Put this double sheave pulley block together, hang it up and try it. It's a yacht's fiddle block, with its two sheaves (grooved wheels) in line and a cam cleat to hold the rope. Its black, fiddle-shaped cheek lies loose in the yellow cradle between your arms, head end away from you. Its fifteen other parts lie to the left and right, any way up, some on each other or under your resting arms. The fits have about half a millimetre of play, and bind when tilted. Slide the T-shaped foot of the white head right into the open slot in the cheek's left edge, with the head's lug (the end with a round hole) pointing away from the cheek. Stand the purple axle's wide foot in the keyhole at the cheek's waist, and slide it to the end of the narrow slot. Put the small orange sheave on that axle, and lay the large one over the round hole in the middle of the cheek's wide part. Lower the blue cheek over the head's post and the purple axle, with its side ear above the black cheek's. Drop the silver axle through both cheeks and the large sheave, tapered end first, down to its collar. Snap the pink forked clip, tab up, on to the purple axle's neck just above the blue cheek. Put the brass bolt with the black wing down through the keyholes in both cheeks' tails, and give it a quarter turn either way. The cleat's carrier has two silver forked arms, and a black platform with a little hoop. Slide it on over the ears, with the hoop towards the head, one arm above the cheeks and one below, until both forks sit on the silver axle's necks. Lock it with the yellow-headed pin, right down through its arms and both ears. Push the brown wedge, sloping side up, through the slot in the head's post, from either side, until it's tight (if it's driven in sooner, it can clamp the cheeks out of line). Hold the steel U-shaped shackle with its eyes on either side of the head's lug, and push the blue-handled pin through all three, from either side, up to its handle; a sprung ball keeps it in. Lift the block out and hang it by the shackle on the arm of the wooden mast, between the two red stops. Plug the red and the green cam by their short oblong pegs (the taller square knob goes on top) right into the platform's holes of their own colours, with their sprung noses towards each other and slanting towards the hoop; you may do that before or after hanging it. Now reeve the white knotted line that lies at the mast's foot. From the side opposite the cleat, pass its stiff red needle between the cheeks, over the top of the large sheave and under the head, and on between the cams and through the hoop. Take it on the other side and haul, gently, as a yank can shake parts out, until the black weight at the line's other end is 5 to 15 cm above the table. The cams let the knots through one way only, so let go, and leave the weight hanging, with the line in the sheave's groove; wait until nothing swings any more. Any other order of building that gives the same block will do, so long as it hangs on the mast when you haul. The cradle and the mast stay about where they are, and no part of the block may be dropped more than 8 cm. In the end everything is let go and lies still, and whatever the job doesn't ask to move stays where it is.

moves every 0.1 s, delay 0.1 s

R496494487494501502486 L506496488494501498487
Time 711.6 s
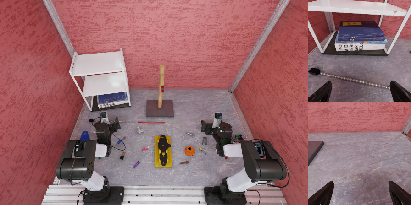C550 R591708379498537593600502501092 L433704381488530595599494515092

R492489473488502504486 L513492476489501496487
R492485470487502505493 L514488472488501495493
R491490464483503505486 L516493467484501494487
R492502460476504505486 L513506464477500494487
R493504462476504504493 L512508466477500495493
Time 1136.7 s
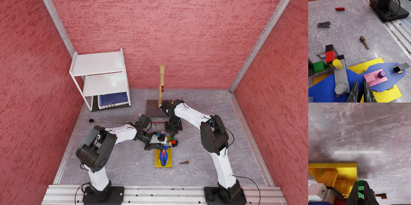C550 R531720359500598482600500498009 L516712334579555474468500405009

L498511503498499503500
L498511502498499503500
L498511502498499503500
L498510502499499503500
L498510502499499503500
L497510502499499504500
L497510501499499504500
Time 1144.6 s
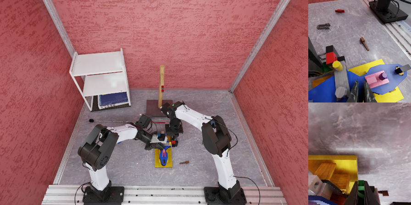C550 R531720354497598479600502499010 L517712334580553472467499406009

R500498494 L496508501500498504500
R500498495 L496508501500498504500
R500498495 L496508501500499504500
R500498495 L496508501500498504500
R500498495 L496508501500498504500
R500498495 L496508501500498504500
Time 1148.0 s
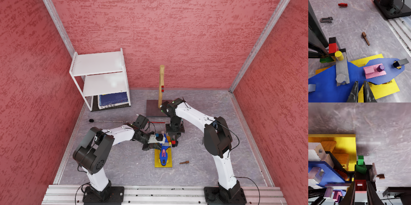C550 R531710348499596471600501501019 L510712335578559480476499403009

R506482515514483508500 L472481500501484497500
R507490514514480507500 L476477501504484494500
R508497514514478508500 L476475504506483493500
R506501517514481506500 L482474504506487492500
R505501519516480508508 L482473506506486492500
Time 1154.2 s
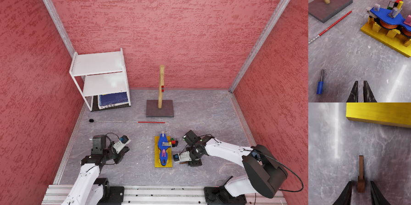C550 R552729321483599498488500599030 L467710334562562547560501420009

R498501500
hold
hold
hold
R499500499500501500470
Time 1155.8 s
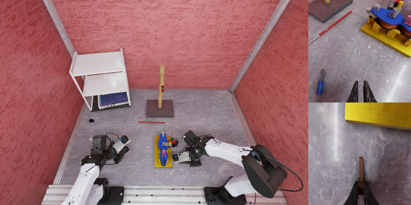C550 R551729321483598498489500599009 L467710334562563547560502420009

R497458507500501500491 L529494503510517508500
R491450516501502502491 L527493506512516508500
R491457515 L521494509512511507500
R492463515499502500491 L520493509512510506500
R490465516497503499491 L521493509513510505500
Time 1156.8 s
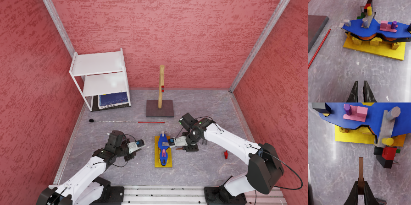C550 R543706333481598500492498600009 L485708334567564537528523407009

R485479522499504501491 L519492509512507503500
R485487522498504501491 L522490510514507502500
R485494524497504501491 L527489510515508502500
R481496530498504501491 L531490509516509502500
R479501532499504502491 L536487511518509502500
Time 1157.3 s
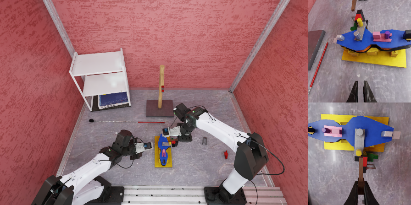C550 R536702346482598500497499600009 L495708334569563534513536408009

R481503528499504502491 L537486512520508501500
R485503522499503502491 L532486512518506500500
R489506516499503503491 L528486512517504499500
R492507511500502503491 L524487512515502498500
R491507510501502503491 L524489510513502498500
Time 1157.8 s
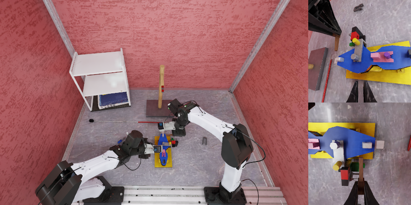C550 R532705353483598499499501600009 L505706336571560537503550413009

R492507509500502503491 L519490508511502498500
R493509506500501503491 L513494508509501498500
R494509504 L509497506507500497500
R496510503 L508501505506500498500
R496510503 L507504502505500498500
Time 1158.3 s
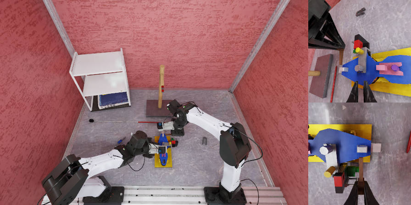C550 R531708355482598500500500600009 L511706338572556541501558418009

R496510502 L505507501504500498500
R495510503 L503509499503500499500
R496507503 L501509498
R496505502 L501506498
R496503502 L501504498
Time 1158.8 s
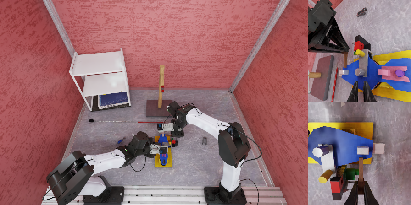C550 R531711355482598500500500600009 L512707339573555542501560420009

R496502501 L500504497
R496501501 L500505497
R497501501 L500505496
R497501501 L500504497
R498500501 L500503498
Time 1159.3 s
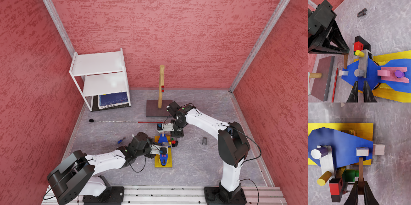C550 R530712355481598499500501600009 L512708338573554542501560420009

R498499501
R499498501
R499498501
R499499502
R499499502
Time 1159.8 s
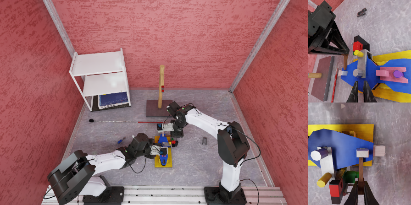C550 R530712355480598499501501600009 L512708338573554542501561421009

R499499501
R500498501
R500499501
R500499501
L499504501
L498508502
L498509502
L500507501
L501502501500501499500
L500502501
L499505499499501501500
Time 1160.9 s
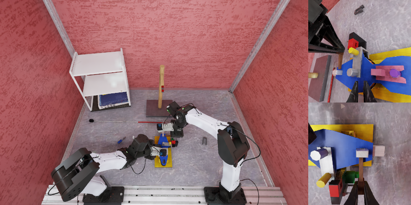C550 R530712355480598499501501600009 L512711338573554542501560420009

L497507498498500502500
L496508497497500502500
L495510497497500503500
L495510497497500503500
L496510497497500503500
L495510497497500503500
L495510497497500503500
L495510497497500503500
L495510497497500503500
L495510497497500503500
L496509497497500503500
L496509497497500503500
L496509497497500503500
L496509497497500503500
L496509497497500503500
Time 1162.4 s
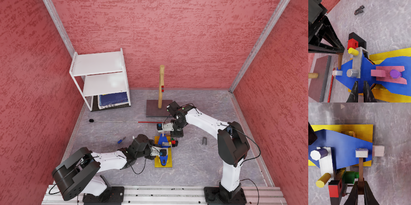C550 R530712355480598499501501600009 L512712338573554542501560420009

L496509497497500503500
L496508497497500503500
L497507497498500503500
L497507497498500503500
L497507498498500502500
L497507498498500502500
L497507498498500502500
L497506498498499502500
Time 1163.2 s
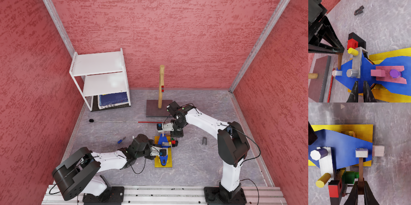C550 R530712355480598499501501600009 L512712338573554541501560420008

L497506498498499502500
L497507498498499502500
L497506498498500503500
L497507498498500503500
R499499499 L497507498498500502500
R498499498499500498491 L497506498498499502500
R498499499 L497506498498499502500
R499500499499500497491 L497506498498499503500
R502504497498501495491 L497507498498499503500
R502506496497501495491 L497506498498499502500
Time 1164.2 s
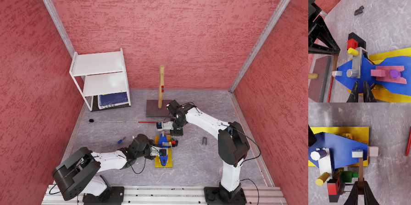C550 R529710357480598501501499600009 L512712338573554541501560420008

R502507495496501495491 L497506497498500502500
R502508494496500496491 L497506497498500502500
R502509493496500496491 L497506497498500502500
R502508493497500496491 L497507498498499503500
R502507494497500497491 L497506498498499503500
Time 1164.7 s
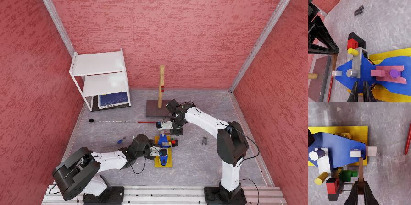C550 R529711357482598500501500600009 L512712338573554541501560420008

R502504496 L497506498498499502500
R502502498 L497506497498500502500
L497506497
L497506497
L497506498498499502500
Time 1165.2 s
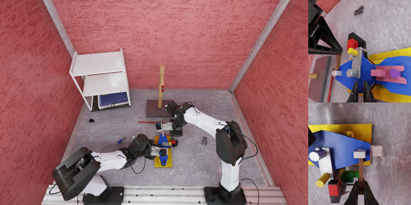C550 R530712356484599498501502600009 L512712338573554541501560420008

L497507498498499502500
L497506498498499502500
L497506497498500502500
L497506497498500502500
R502501499499500499491 L497506498498500502500
R502501498499501498491 L497506498498499502500
R502501498498501497491 L497506498498499502500
L497506498498499502500
L497506497498500502500
L497506497498500502500
L497507497498499502500
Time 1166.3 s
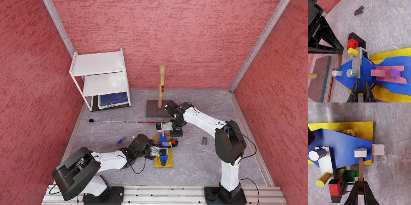C550 R530712355485599497502504600009 L512712338573554541501560420008

L497507498498499502500
L497506498498499502500
L497506497498500502500
L497506497498500502500
L497506497498500502500
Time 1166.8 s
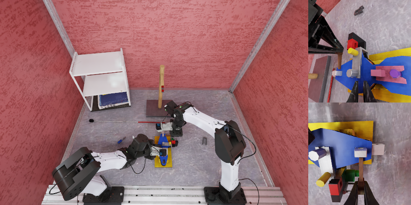C550 R530712355487599497502504600009 L512712338573554541501560420008

L497506498498499502500
L497506498498499502500
L497506498498499502500
L497506497498500502500
R498500500 L497506497498500502500
R497500500 L497506498498499502500
R496500500 L497506498498499502500
R496500501500500501491 L497506498498499502500
R496500501 L497506497498500502500
R495500501500500502491 L497506497498500502500
R496500501 L497506498498499502500
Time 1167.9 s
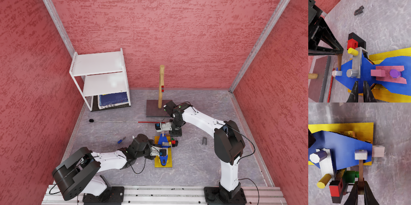C550 R529712355487599497502504600009 L512712338573554541501560420008

R496500501 L497506498498499502500
R496500501 L497506498498499502500
R496500500 L497506497498500502500
R496500500 L497506497
R496500500 L497506497498499502500
R496500500 L497506498498499502500
R496500501 L497506498498499502500
R497500501 L497506497498500502500
R497500501 L497506497498500502500
R497500501 L497506497498500502500
R497500500 L497506498498499502500
R498500500 L497506498498499502500
R498500499 L497506498498499502500
R498500499 L497506498498499502500
R498500499 L497506497498500502500
R498500499 L497506497498500502500
R498500499 L497506497498500502500
R498500499 L497506498498499502500
L497506498498499502500
L497506498498499502500
R498500500 L497506498498499502500
R498500500 L497506497498500502500
R499500501 L497506497498500502500
R500500502 L497506497
R500500502 L497506498498499502500
R499500503501500501491 L497506498498499502500
R502499503 L497506498498499502500
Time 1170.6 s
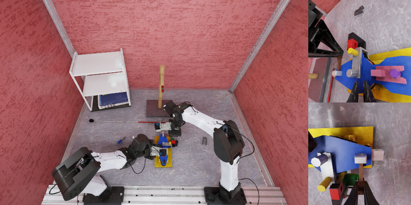C550 R527712355482598495502506600009 L512712338573554541501560420008

R506498504502500498491 L497506498498499502500
R509499504503500496491 L497506497498500502500
R509499504503500496491 L497506497498500502500
R509499504503501496491 L497506497498500502500
R509499505503501496491 L497506498498499502500
R508499504502500497491 L497506498498499502500
R507499503502500497491 L497506498498499502500
R505498502 L497506498498499502500
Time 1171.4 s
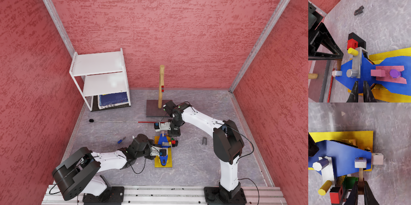C550 R526712355482598495502505600009 L512712338573554541501560420008

R503498502 L497506497498500502500
R503498502 L497506497498500502500
R503498502 L497506497498500502500
R503498502 L497506498498499502500
R502498501 L497506498498499502500
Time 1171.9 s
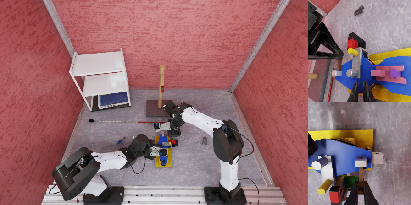C550 R527712355482598496501505600009 L512712338573554541501560420008

R502498501 L497506498498499502500
R501498501 L497506497498499502500
L497506497498500502500
L497506497498500502500
L497506497
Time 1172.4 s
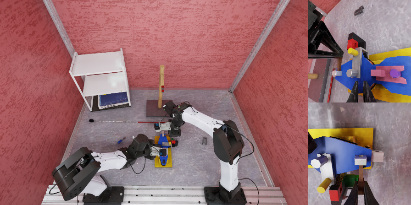C550 R527712355484599496501504600009 L512712338573554541501560420008

L497506498498499502500
R495499500 L497506498498499502500
R491500498499500501491 L497506498498499502500
R489501498 L497506497498499502500
R486502498498500501491 L497506497498500502500
R485503498498501502491 L497506497498500502500
R483504499498501503491 L497506497498500502500
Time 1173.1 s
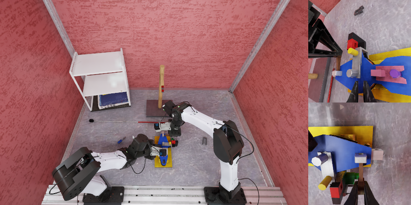C550 R528711355488599497501503600009 L512712338573554541501560420008

R481504499498500505491 L497506498498499502500
R479504499498500507491 L497506498498499502500
R477504500498499508491 L497506498498499502500
R475503500498499509491 L497506497498499502500
R475504500498499509491 L497506497498500502500
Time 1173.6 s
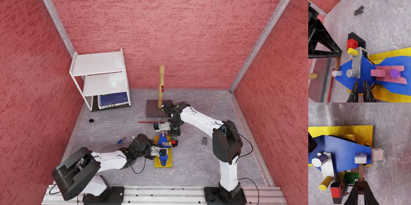C550 R527711355489599497502503600009 L512712338573554541501560420008

R476503500498499509491 L497506497498500502500
R477503500498499509491 L497506497498500502500
R477503500498499509491 L497506498498499502500
R477503500498499509491 L497506498498499502500
R477503500498499509491 L497506498498499502500
R479503500498499508491 L497506497
R484501500498500507491 L497506497
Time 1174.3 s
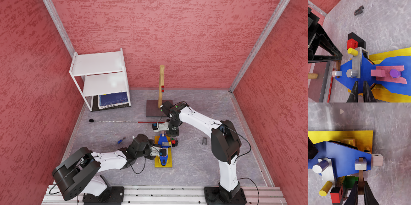C550 R524712355485599496501504600009 L512712338573554541501560420008

R490500500499500505491 L497506497498500502500
R492500500499500504491 L497506497498500502500
R493500500499500504491 L497506497498500502500
R494499499500500503491 L497506497498500502500
R495499499 L497506497498500502500
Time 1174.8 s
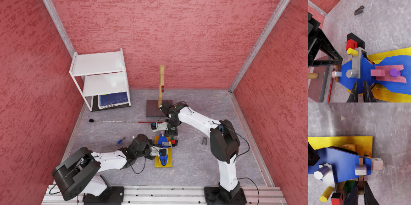C550 R523712355483599496501504600009 L512712338573554542501560420008

R495499500 L497506497
R495499500 L497506497498500502500
R495499500 L497506497
R495500500 L497506497
R496499500 L497506497
R496499500 L497506497
R496499500 L497506497498500502500
R496499500 L497506497498500502500
R496500500 L497506497
R497499500 L497506497
R497500500 L497506497498500502500
R497499500 L497506497498500502500
R497499500 L497506497
R497500500 L497506497
R497500500 L497506497498500502500
R497499500 L497506497498500502500
R497499500 L497506497498500502500
R497500500 L497506497498500502500
R499500500 L497506497498500502500
R500500500500500500491 L497506497498500502500
R500500500500500500514 L497506497
R500500500500500500508 L497506497
R500500500500500500506 L497506497498500502500
R516503496499501492500 L497506497498500502500
R516503496499501492500 L497507497498500502500
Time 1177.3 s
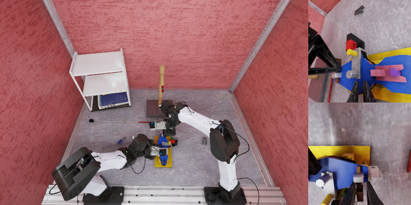C550 R518711356476597497501504600018 L512712338573554542501560420008

R515503497499501492500 L497506497498500502500
R515503497499501492500 L497506497
R517498498499501493500 L497506497
R518492499499501493500 L497506497
R517484500499501494500 L497506497
R516476501500501495500 L497506497
R516474499499505494500 L497506497
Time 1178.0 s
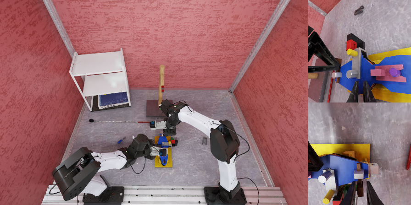C550 R519709357478597497501503600018 L512712338573554541501560420008

R518473498497511493500 L497506497
R516480496496518492500 L497506497
R513487495495523492500 L497506497
R513494494494526491500 L497506497
R512496495494528491500 L497506497
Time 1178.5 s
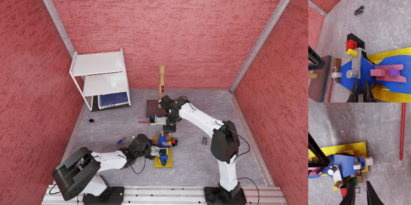C550 R520703357480598498517506598018 L512712338573554541501560420008

R510497496495529491520 L497506497
R509499496495530491520 L497506497
R509501497495530491532 L497506497
R509502498495530490522 L497506497
R508504498495530490512 L497506497
